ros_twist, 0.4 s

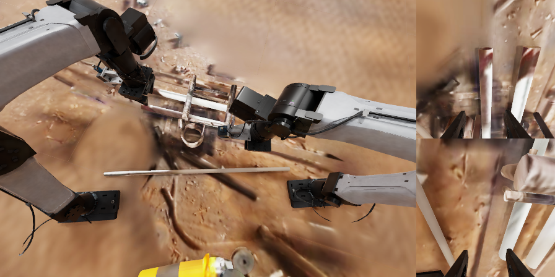R 180 -156 88, 1 -2 -100, 99 -13 1, 46. L 340 188 109, -3 1 -100, 96 -29 -3, 46. Camera 76 8 554, 24 -5 -97, -5 -100 3

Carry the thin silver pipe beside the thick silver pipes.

right_twist: {linear: {x: -0.077, y: 0.093, z: -0.002}, angular: {x: 0.04, y: 0.00, z: 0.12}}
right_gripper: {position: 0.046}
left_twist: {linear: {x: 0.001, y: 0.001, z: -0.001}, angular: {x: 0.00, y: 0.00, z: 0.00}}
left_gripper: {position: 0.046}
